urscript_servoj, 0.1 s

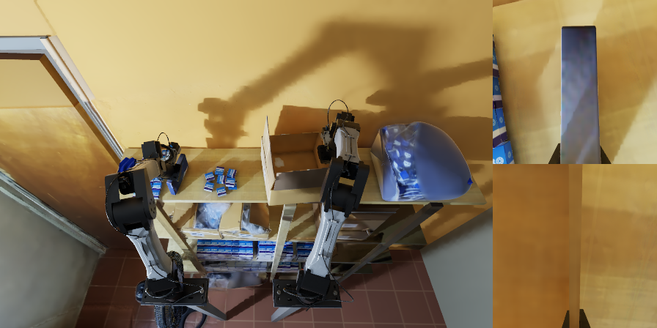R joints -16 134 116 -63 -4 -22, 477 -338 104, 17 2 -99, 11 -99 0, 3. L joints 14 115 69 -17 14 24, 452 281 67, 49 -12 -86, -23 -97 1, 20. Camera -113 -43 968, 56 3 -83, 2 -100 -2
servoj([-0.2849, 2.3380, 2.0232, -1.0929, -0.0624, -0.3844]) # right
rq_move(246) # right
servoj([0.2416, 2.0086, 1.2081, -0.2895, 0.2362, 0.4144]) # left
rq_move(200) # left

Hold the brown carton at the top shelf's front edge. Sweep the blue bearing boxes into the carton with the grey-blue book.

servoj([-0.2882, 2.3327, 2.0413, -1.1173, -0.0726, -0.3892]) # right
rq_move(255) # right
servoj([0.2407, 1.9947, 1.2274, -0.3190, 0.2361, 0.4142]) # left
rq_move(255) # left
